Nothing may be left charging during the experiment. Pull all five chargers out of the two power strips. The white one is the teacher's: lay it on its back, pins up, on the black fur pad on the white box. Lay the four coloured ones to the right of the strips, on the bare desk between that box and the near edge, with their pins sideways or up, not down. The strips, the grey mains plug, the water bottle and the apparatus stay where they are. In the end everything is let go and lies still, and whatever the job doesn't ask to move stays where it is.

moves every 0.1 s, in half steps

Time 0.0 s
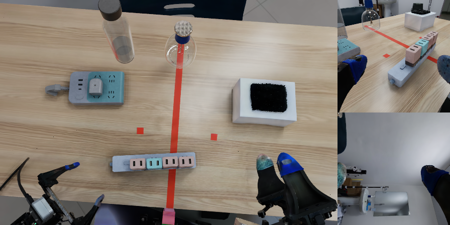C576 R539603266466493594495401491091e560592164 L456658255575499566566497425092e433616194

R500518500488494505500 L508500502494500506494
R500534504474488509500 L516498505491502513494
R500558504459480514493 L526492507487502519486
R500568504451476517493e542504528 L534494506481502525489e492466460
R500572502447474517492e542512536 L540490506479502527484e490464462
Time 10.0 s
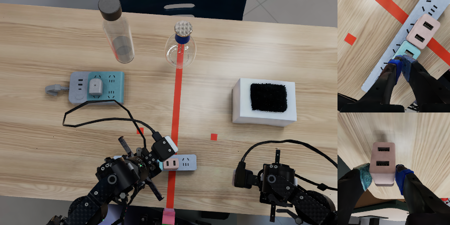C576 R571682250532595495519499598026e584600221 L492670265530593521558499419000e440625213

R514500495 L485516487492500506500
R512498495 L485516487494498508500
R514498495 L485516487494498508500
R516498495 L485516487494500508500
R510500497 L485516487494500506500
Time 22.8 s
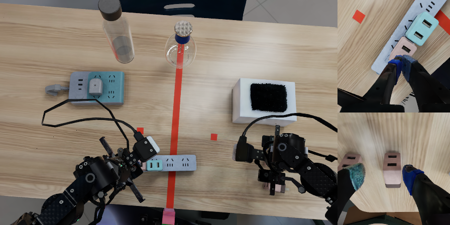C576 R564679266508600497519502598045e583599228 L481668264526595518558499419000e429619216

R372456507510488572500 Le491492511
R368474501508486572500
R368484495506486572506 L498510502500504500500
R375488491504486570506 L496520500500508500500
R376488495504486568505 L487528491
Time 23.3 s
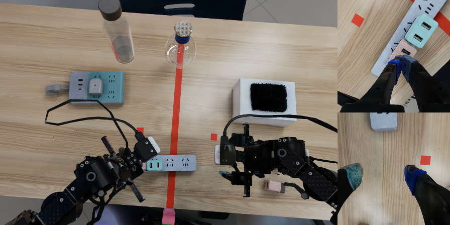C576 R530672267446584501506502600050e583599228 L482669264528594518556499417000e428618217

R373488493504486568500 L479528479
R373494489502488568500 L483522479
R375500489502490566500 L485518481494500504500
R394520494501494548500 L485518481492498506500
R410538495498498532500 L487518481492498506500
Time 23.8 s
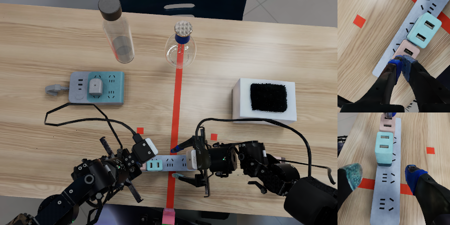C576 R498672264410544496495500600051e570611233 L481670264530593521556501417000e427617215

R434540498497500514500e428550502 L487518481492500506500
R450534497e446536493 L487518481492500506500
R474512505498506502500 L487518481492500506500
R496504506 L487518481492500506500
R506500508 L487518481492500506500
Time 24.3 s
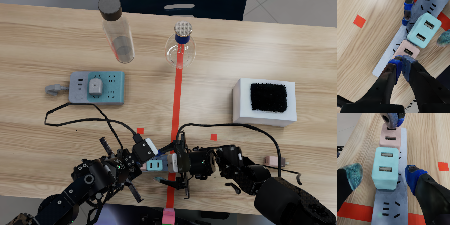C576 R488677262408540494494501600051e560618234 L481670264530593521556501417000e427617215

R506500506 L487518483492500506500
R504500506 L485518481492500506500
R504498506 L485518481492500506500
R502500504 L487518481492500506500
L487518481492498506500
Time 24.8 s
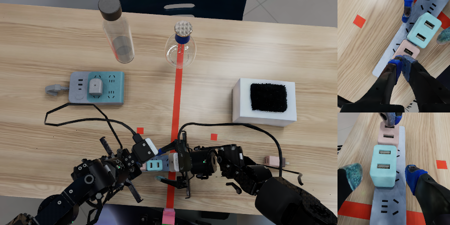C576 R489677263409540495495501600051e560618234 L481670264530593521556501417000e426617215

L487518481492498506500
L487518481492500506500
L487518481492500506500
L487518481492500506500
L487518481492500506500
R500500500500500500462 L485518483492498506500
R500500500500500500462 L487518481492498506500
R500498500500500500475 L487518481492500506500
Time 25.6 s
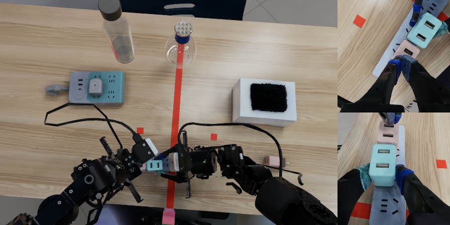C576 R489677263409540495495501600026e560618234 L481670264530593521556501417000e426617215

R500498500500500500489 L487518481492500506500
R498498500500500502489 L487518483492500506500
R500498500500500502489 L487518483492500506500
R500496502 L487518481492498506500
R498490502 L485518483492498506500
R496486504 L487518481492500506500
R496482506500500504490 L487518481492500506500
R496474508498502506490 L485518483492500506500
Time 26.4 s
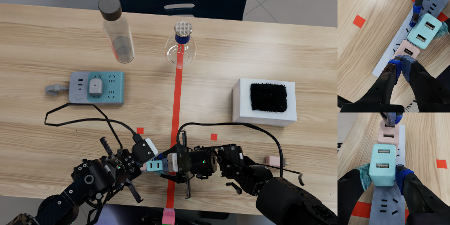C576 R489677263410543494494501600026e561618233 L481670264531593521555500417000e426617215

R494466508498502508490 L485518483492498506500
R493468510501502510490 L483518483492498506500
R489470511501502512490 L483518483492500508500
R487472511501502512490 L481518483492500508500
R487472511501502512490 L481518483492500508500
R487472511501502512490 L481518483492500508500
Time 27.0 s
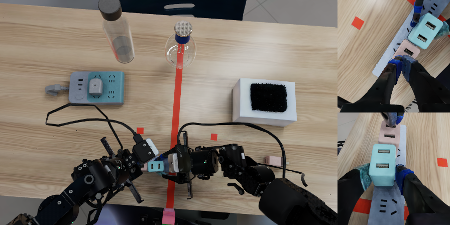C576 R490676262410544494493501600026e562617233 L482669264532593520555499417000e426617215

R489472511501502512490 L481518483492500508500
R489474511499502512490 L481518485492498508500
R491478513501504510490 L479518485493498510500
R494494508 L485516487494500508500
R501516490500498494490 L487516483492500506500
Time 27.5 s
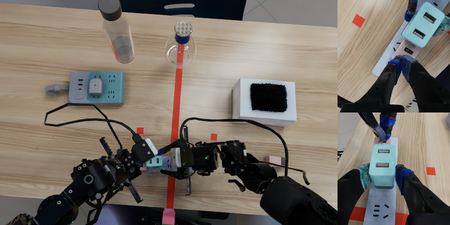C576 R489671265407537496496500600026e562617233 L481670264530593520556500417000e426617215

R503516488498496494490 L487516483492500506500
R503514490498498494490 L487516485492500506500
R502510494 L487516485492500506500
R502506494 L487516485492500506500
R502506494 L487516485492500506500
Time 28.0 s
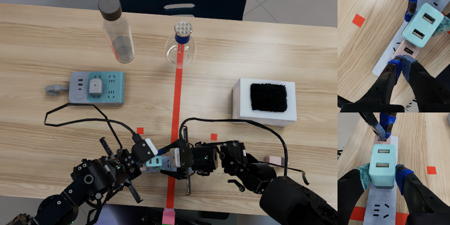C576 R488671265407538496496500600026e563617233 L481670264530593520556500417000e426617215

R502504496 L487516485494500506500
L489516485494500506500
L487516485492500506500
R506474496500500496490 L489516485492500506500
R512446493500500494490 L489516485492500506500
R541444488501502476490 L489506487494500506500
R571466488502506454490 L489496489494500506500
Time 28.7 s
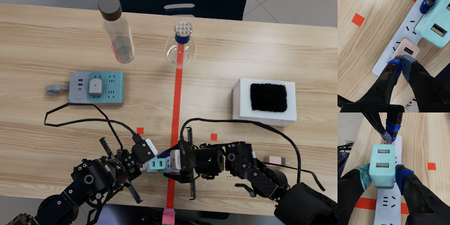C576 R494666263414551497498503600026e570613230 L481670263529594519555500417000e426617215

R587488481499506444490e569442484 L490484495494500504500
R583494480497506442490e554444495 L494472506
R585502485499506438490 L487472515506494494500
R583502484499506440490 L479476521513490487500
R583502486499508440490 L466492510511488487500
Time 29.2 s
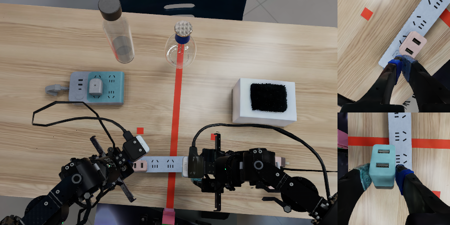C576 R516667258452588499508505600026e581603227 L476666265530593522559500419000e423614214

R585504483499508440490 L464502502507488488500
R585502483497508440490 L468516500505490490500
R587504483497508440490 L472526499505490490500
R589508487497508440490e492514500 L486534497504494494500
R591512485497508438490e486520499 L496536498
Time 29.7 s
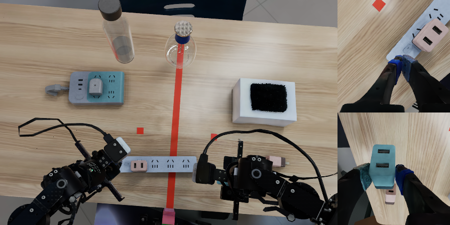C576 R539669254505600497516502599026e581602228 L469671266534589530565500424000e420609209

R577534484497508448490 L506534500
R570556490498506456490 L514534501
R553568485492504468490 L514526505
R538566490495502480490 L512520507
R524540497497500490490e485524487 L510510507
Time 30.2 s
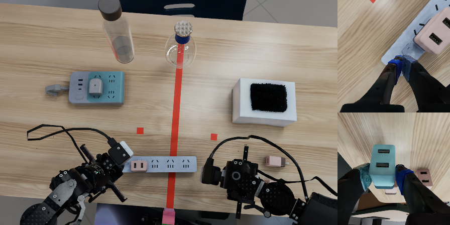C576 R552681252532595495519499598026e576608228 L470679265534590529565499424000e422612209

R512514495e493514486 L508502508
R504500502 L509494510
R506498506 L507494510
R506498506 L506494508
R504498506 L506496508
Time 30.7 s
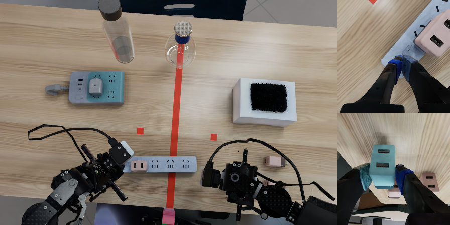C576 R552683250532594493519500598026e575610226 L471679265534589529565500424000e423613209

R504498504 L504496504
R504498504 L502498504
R502498504
hold
hold
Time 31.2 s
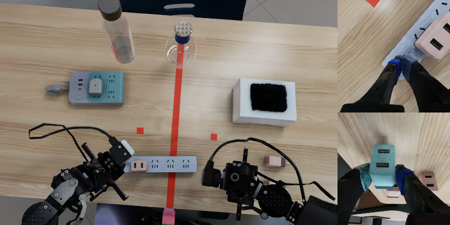C576 R552683251532594494519500598026e575610227 L471678266535589530565500424000e423613209

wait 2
R500512500
R500524500
R500524496
R498516494
R500508494498500500521e493510488
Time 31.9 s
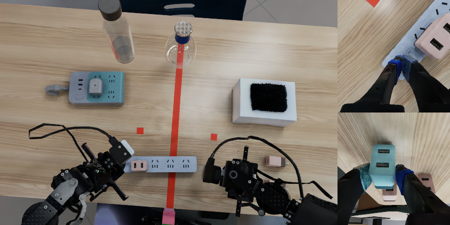C576 R553685252534594495520498598028e574611227 L471678266535589530565500424000e423613209

R498506492498500500521e495510488
R496504492498502502515
R498502494
R500504494
R500502494
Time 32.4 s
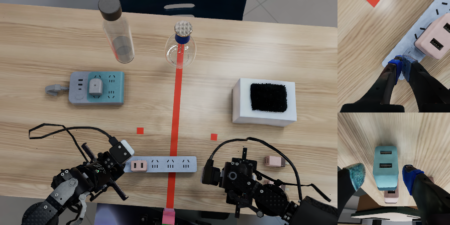C576 R553686252533594494520499598045e574611226 L471678266535589530565500424000e423613209

R500502496
R478476499503500516500
R460452502506500532500
R425436514509496550500
R395432522509490564500
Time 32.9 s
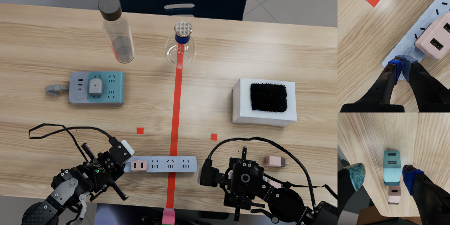C576 R542678252510599496519502598045e578608224 L471678266535589530565500424000e423613209

R369442531510484572505 L502508498
R360454540508482572505 L504518496
R360462540506482570505 L499522490
R358462538506482572500 L493520488
R366472535506484568500e464520536 L487518483
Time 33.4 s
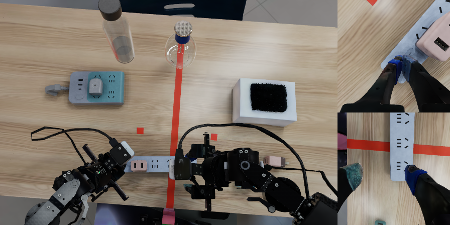C576 R506667260447585498501503600051e574611227 L471681266536588532565500424000e423613209

R370480535505486564500e454524542 L485522473
R395516520502490546500 L485522473494498504500
R416548502498496532500 L487520473492498504500
R444554497497500514500 L485520473490500507500
R457548490e459514518 L485520475490500507500
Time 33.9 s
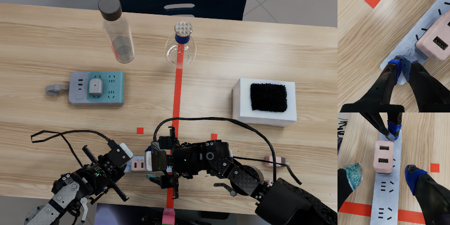C576 R483672263423564497496500600051e562617233 L472681266538586535566501425000e423613208

R476524497e479502517 L487520475490500507500
R492508500 L487520475490500507500
R500498506 L485520475490500507500
L485520475490500507500
L487520475490500507500
L487520475490500507500
L485520475490500507500
L485520475490500507500
L487520475490502507500
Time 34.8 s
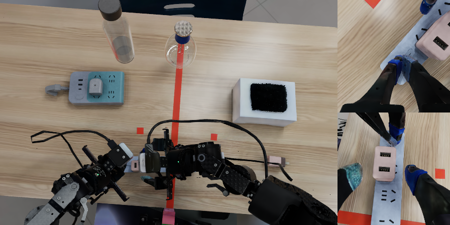C576 R480674263423564496495500600051e560618234 L472681266539586535566500425000e423613208

L487520475490502507500
L487520475490500507500
L487520475490500507500
L487520475490500509500
R500500500500500500463 L487520475490502509500
R500500500500500500463 L485520475490502509500
R500500500500500500475 L485520475490502509500
R500500500500500500488 L485520475490500509500
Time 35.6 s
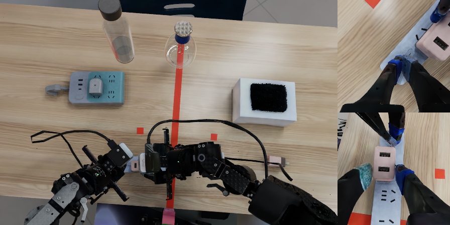C576 R480674263423564496495500600026e560618234 L472681266539586535566500425000e423613208

R500500500500500500488 L487520475490500507500
R500500500500500500488 L487520475490502507500
R498496502 L485520475490502509500
R496490502500500502490 L487520475490500509500
R494484504 L487520475490500507500
R494480506500500504490 L485520475490502509500
R492474506 L485520475490502509500
R490468507500498506490 L485520477490500509500
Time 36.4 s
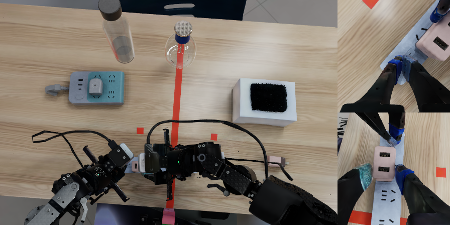C576 R481674262425566495495501600026e560617234 L472681265540585534566499424000e423613208

R488468509500498508490 L485520477490500509500
R487470511501500510490 L483520479492500508500
R487474513503502510490 L481520479493500510500
R487474511503502510490 L479520479493500510500
R485474511503502510490 L479520479493500510500
R485474511501500510490 L479520479493500510500
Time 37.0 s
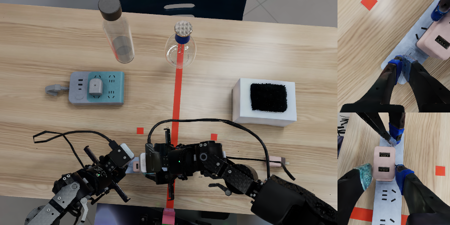C576 R482673262425566495494501600026e561617235 L473681265540585533566499425000e423613208

R486478509500502508490 L479522477493500510500
R488480509500502508490 L479522477493500510500
R496498504 L485520477490502509500
R510518491500498492490 L485520477490502509500
R512520491500498492490 L485520477490500509500
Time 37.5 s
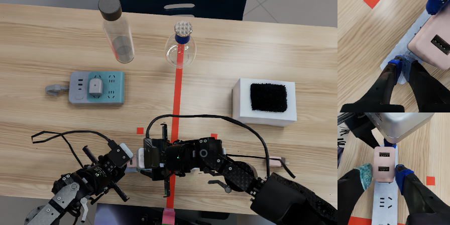C576 R478667265420560497496500600026e561617235 L472681266539585534566500425000e423613208

R508514494 L485520477490500509500
R506510498 L483520477490502509500
R504506498 L483520477490502509500
R502504498 L485520477490500509500
L485520477490500509500
L485520477490502509500
L483520477490502509500
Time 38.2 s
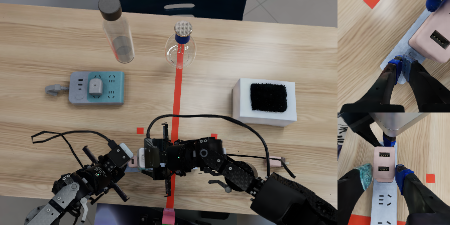C576 R479668265421561497496500600026e561617235 L472681266539585534566500425000e423613208

L489498491490500509514
L496478506490500509505
R504480506502500498490 L477444523496500506506
R507458512506498498490 L462412544
R494458532528492497490 L446416583502476502516
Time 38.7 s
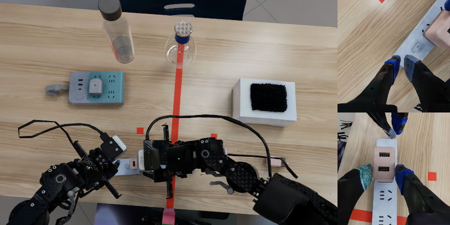C576 R480666265424565497493497600026e561616236 L465673268533590527569497427009e421611211

R483472559550488491490 L443440603494456506514
R479486565555486487490e484488533 L457456624494442504519
R473488558555484487490 L465466630494438504513
R477492555555484487490 L473468632494436502519
R481496555553486487490 L475468634494438502513
